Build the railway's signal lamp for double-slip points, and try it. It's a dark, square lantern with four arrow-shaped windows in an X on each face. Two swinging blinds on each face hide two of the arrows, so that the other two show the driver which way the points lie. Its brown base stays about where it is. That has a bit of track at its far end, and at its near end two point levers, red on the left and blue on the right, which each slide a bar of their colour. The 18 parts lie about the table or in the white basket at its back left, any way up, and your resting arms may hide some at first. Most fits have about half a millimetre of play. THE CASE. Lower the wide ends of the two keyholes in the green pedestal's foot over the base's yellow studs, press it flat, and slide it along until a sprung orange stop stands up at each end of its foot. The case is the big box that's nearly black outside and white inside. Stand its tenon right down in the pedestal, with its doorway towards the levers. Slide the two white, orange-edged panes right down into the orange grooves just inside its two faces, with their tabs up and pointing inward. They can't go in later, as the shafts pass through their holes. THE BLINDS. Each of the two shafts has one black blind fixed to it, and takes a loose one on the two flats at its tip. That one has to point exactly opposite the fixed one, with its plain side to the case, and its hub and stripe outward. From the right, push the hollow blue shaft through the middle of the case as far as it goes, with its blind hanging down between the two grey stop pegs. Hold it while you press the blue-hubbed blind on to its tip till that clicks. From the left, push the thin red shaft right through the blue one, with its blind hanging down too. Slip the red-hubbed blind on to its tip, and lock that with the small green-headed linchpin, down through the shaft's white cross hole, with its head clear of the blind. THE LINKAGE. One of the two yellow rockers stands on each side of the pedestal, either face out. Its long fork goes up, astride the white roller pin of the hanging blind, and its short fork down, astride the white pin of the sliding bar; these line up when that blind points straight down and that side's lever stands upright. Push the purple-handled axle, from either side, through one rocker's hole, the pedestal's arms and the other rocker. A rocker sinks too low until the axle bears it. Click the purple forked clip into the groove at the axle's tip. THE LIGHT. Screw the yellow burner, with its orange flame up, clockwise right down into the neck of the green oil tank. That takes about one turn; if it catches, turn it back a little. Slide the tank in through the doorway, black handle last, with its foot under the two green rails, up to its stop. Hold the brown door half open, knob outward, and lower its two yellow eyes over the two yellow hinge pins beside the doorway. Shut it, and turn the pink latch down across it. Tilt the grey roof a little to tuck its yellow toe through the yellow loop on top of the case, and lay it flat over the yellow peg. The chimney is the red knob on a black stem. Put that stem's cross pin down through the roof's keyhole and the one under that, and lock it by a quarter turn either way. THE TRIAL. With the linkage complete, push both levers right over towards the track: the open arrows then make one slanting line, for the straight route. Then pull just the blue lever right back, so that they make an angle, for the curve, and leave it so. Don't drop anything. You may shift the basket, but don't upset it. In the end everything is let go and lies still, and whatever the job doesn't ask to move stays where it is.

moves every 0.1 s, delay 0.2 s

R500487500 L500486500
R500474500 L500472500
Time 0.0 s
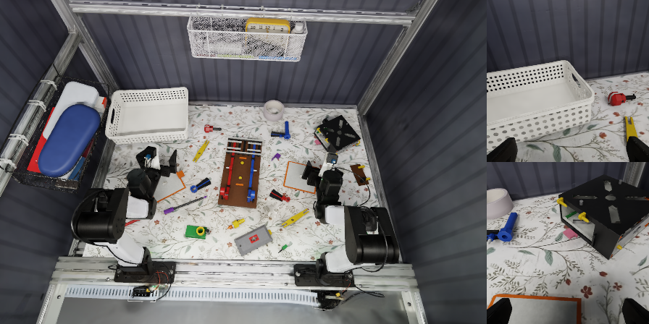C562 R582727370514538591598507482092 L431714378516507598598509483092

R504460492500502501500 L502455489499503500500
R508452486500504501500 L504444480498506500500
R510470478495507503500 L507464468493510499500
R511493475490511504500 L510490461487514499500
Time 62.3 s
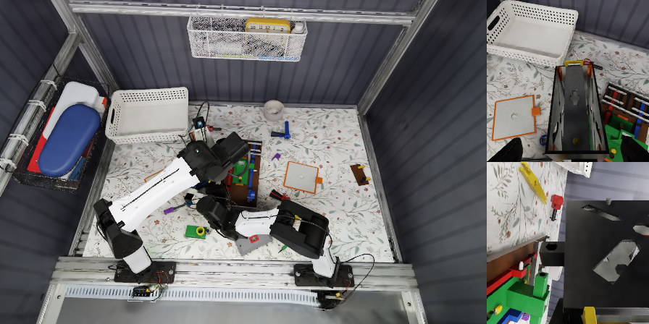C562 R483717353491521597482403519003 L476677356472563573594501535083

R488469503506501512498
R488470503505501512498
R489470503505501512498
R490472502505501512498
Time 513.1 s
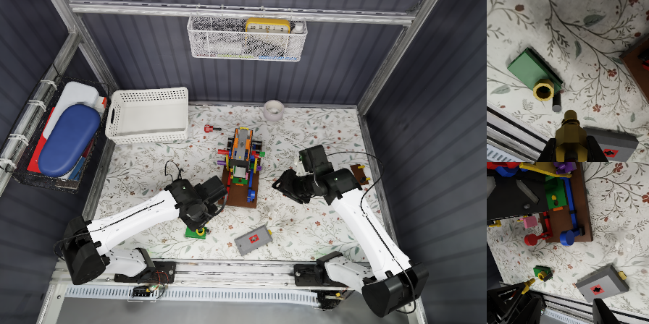C562 R537697331452582531581555480044 L473722309503600505572494569025

R524497518533493490500 L489508492496499504490
R523496518533493491500 L488507493496499504490
R522495519533493491500 L487507491496499505490
R522494519533493491500 L486507491496499505490
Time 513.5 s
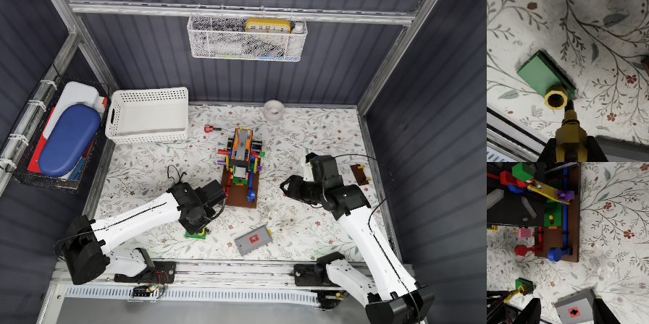C562 R543698332455577546586552498044 L472723309503600504572494570025

R521493519534493490500 L487505491496499505490
R521491518534492490500 L490503493497499504490
R519490517534492491500 L493501496498500503490
R518488516533491491500 L496500497
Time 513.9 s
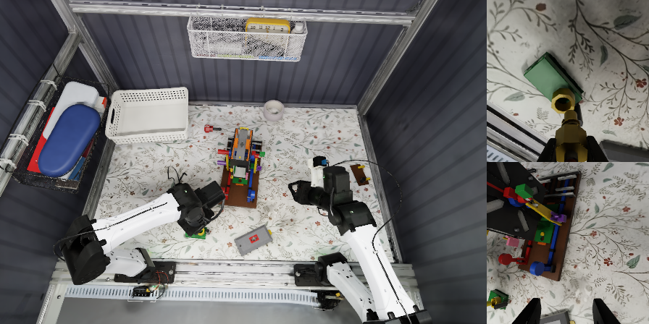C562 R552700335459565564590540517044 L470725307500600502571499570025

R516489515533490491500 L498500499
R515489514533489491500
R508489511526491494500
R506487510525491494500
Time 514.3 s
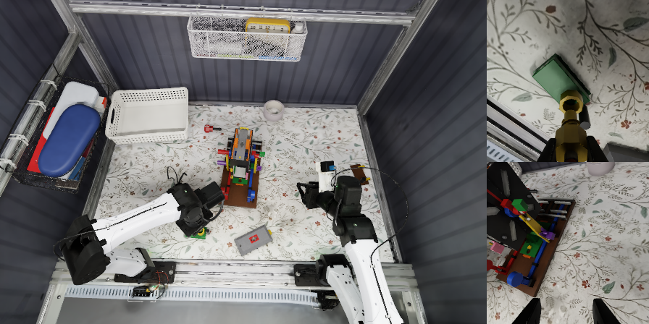C562 R558701337460553575591529529044 L469725307498600501571501570025

R505485509524491494500
R507488508523492494500
R505489506519494495500
R503489505518494495500
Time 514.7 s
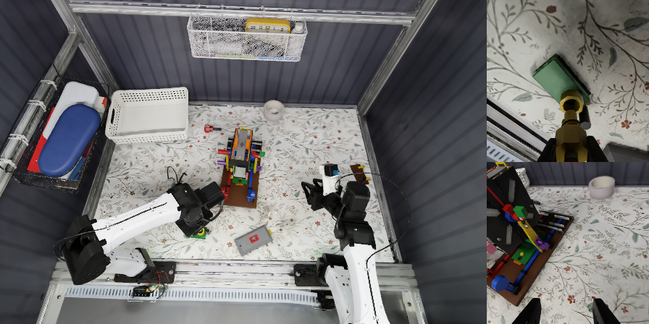C562 R562700339457543580590519538044 L469725307498600501571501570025

R504489504518494496500
R507491504518495496500
R507492504518495495500
R504491503517495495500
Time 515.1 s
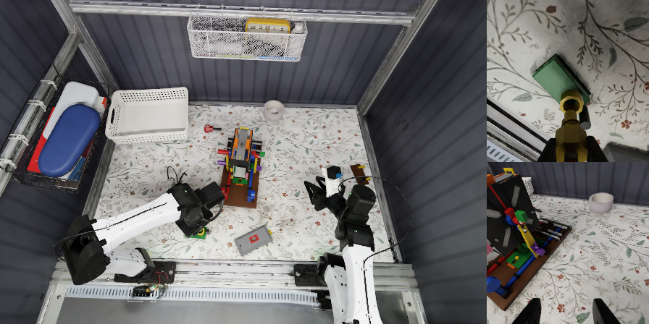C562 R564700340455534583589511544044 L469725307498600501571501570025

R501490502514496496500
R499491501511497497500
R499493501508499498500
R500495501506500498500
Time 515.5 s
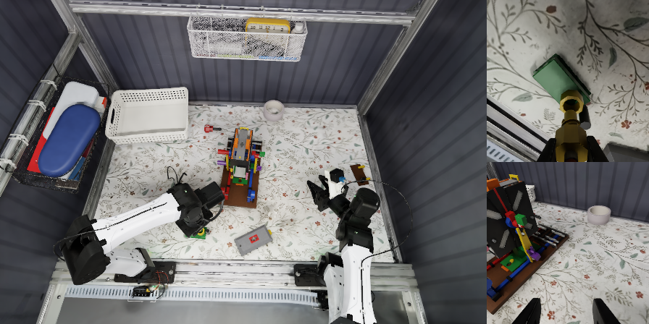C562 R565698341452528584587505548044 L469725307498600501571501570026

R501497501505500498500
R501498501504500499500
R501498501503500499500
R501498500
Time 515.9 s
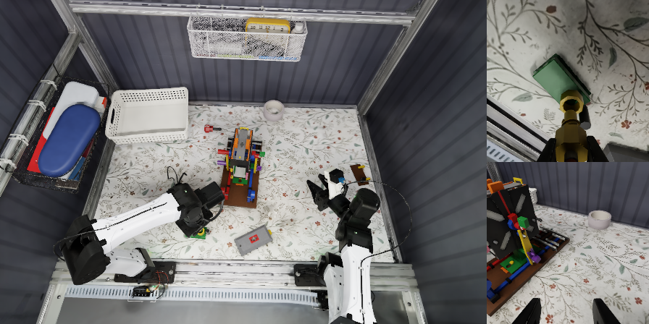C562 R565698341452526584587502549044 L469725307498600501571501570026

hold
hold
hold
hold
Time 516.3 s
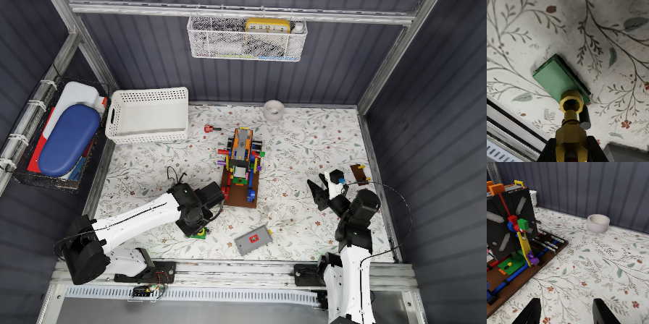C562 R565697341453524585587501549044 L469725307498600501571501570026

hold
L501502500
L502504500501502500490
L502505500
L501506499
L499507499
L499508498
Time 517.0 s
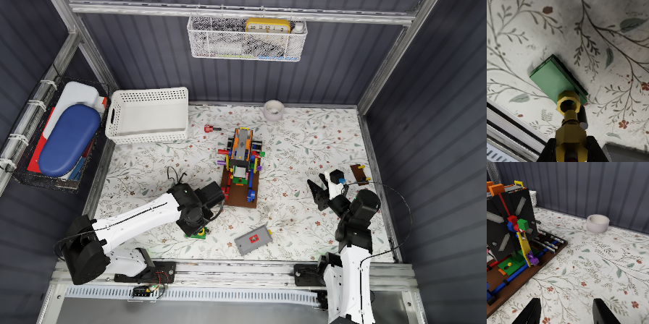C562 R565697341453524585587501549044 L469725307499600502571499570026

L499508498
L500508498
L500506498
L500505498
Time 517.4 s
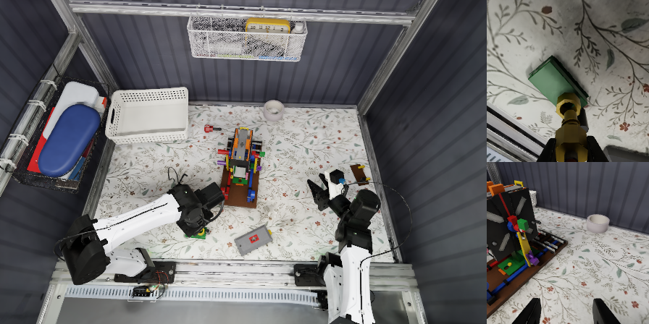C562 R565697341453524585587501549044 L469727307499600502571499570026

L499504498
L499504498
L498504498
L499504498
L499502499
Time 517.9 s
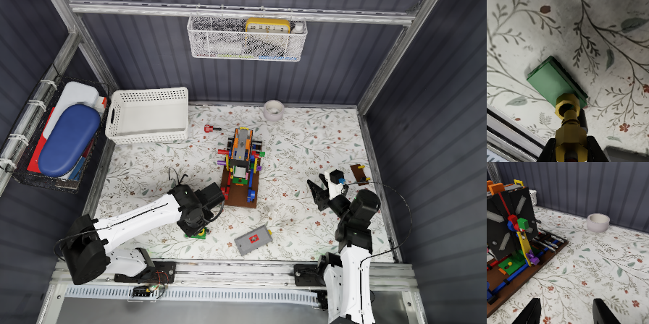C562 R565698341453525585587501549044 L469728307499600502571500570026

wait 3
L500502500
L500503500
L500504500
L500505500
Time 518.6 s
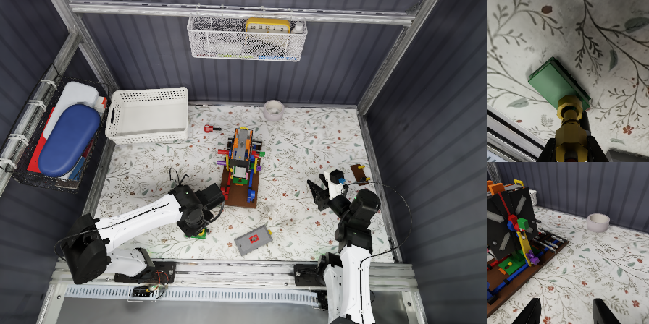C562 R565698341453525585587501549044 L469729307498600501572500570026

L500506500
L501508500
L501506501
L501507501
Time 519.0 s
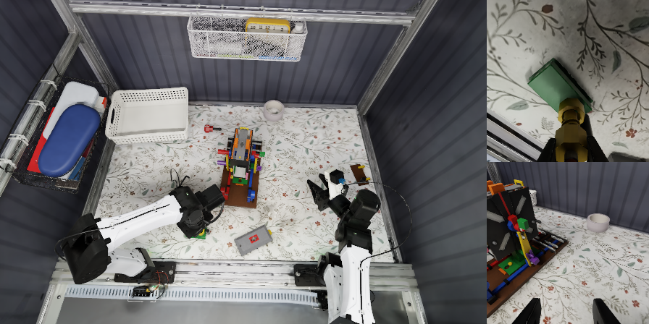C562 R565698341453525585587501549044 L469730307498600501572501570026

L501507501
L500506501
L501506501
L500507501
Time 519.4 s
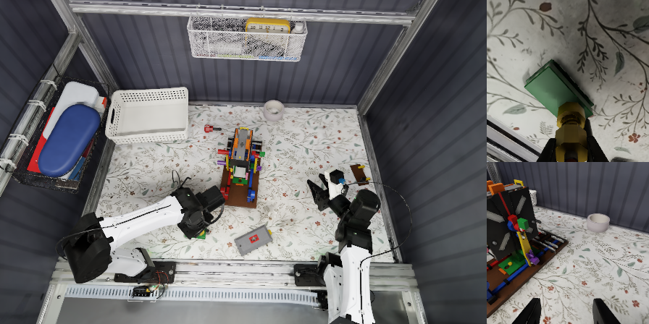C562 R565698341453525585587501549044 L469732307498600501572501569026

L500506501
L500504502
L500500500
hold
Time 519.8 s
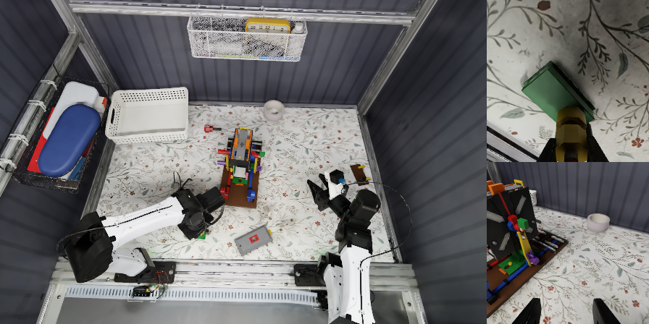C562 R565698341453525585587501549044 L469734307498600501572500569026

L500499500
L500498500
L500497500
L500496500
L500495500
L500494500
L500494500
L500495499
L500496499500501500490
L500496499
L500496499
L500497499
L499497498
L499497498
L499497499
L499497499
L500497499
L500497499
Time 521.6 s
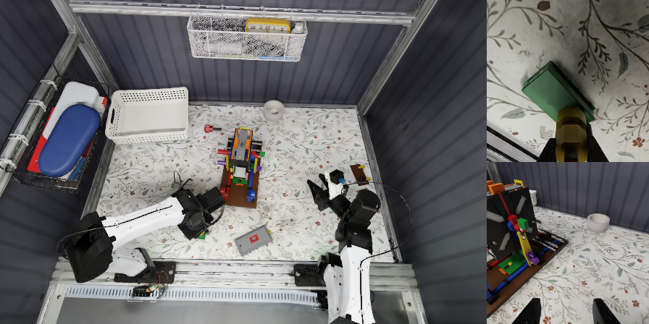C562 R565698341453525585587501549044 L468734306498600501573501569026

L501497500
L501498500
hold
L502499501
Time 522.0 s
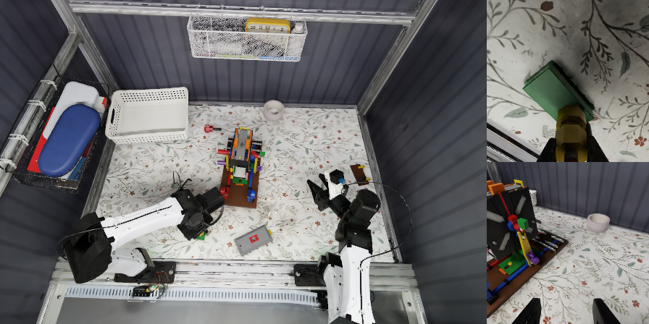C562 R565698341453525585587501549044 L468733306498600501573501568026

L502499501
L501499501
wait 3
L501500501500521500490
L501501501500542501490
L501503501499560501490
L501505501499569501490
L501506501499574501490
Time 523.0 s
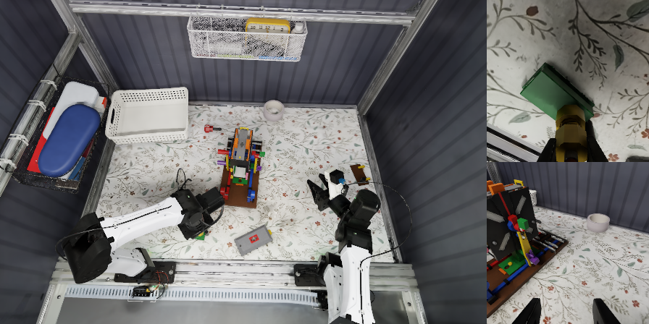C562 R565698341453525585587501549044 L468733306498600501589502546025

L501508501499576501490
L501509501499577501490
L500511500499578502490
L500512500499578502490
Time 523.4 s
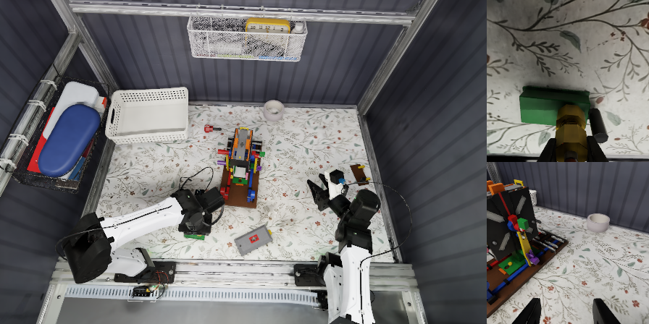C562 R565698341453525585587501549044 L468733306498600502597502477025

L499513499499578502490
L499513500499579502490
L499514499499579503490
L499514499499579503490
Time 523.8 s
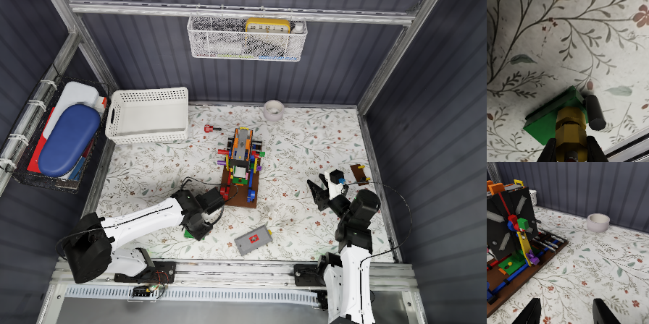C562 R565698341453525585587501549044 L468734306499600502548502413025

L499514499499578503490
L499514499498578503490
L499514500498579503490
L498514499498579503490
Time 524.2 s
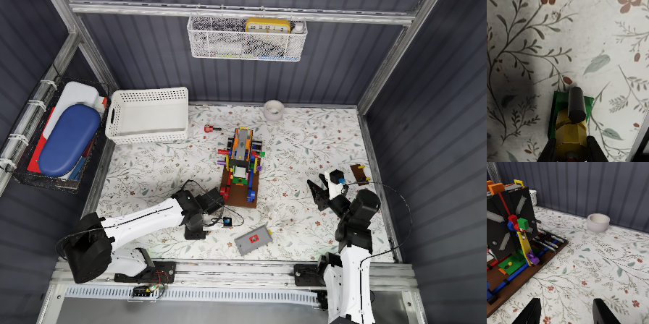C562 R565698341453525585587501549044 L469734307499600502486502401025

L496515498498579504490
L496516497498579504490
L495516496498579505490
L494516496498558505490
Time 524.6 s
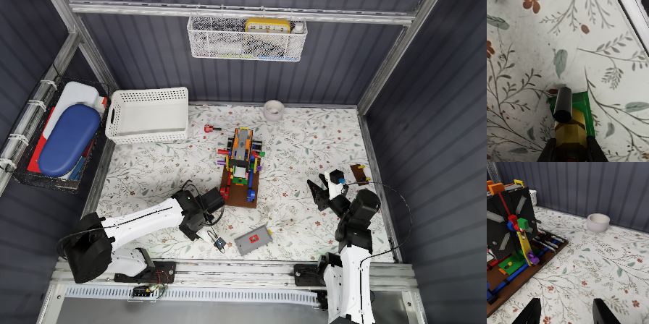C562 R565698341453525585587501549044 L470734307502600503422503437025

L493515496498536505490
L493515496498519504490
L493515496498510504490
L500500500500500500490
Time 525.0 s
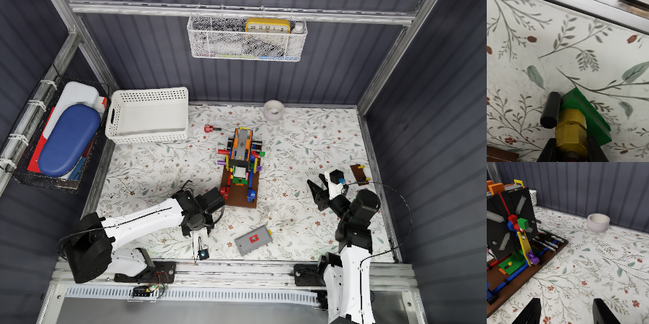C562 R565698341453525585587501549044 L470735307502600503402502478025

L500500500500500500490
hold
hold
hold
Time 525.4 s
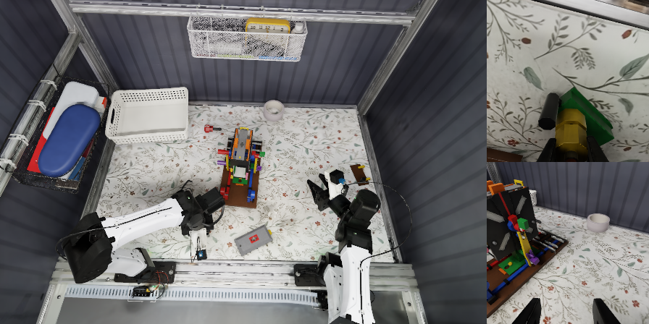C562 R565698341453525585587501549044 L470735308501600504402502480026

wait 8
L500501500500500500514
L500501500500500500509
L500501500500500500507
hold
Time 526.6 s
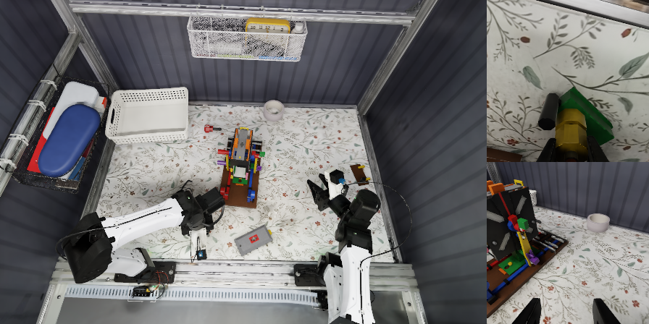C562 R565698341453525585587501549044 L470735308501600504402502480035

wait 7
L500495499
L499490499
L499484499
L500479500
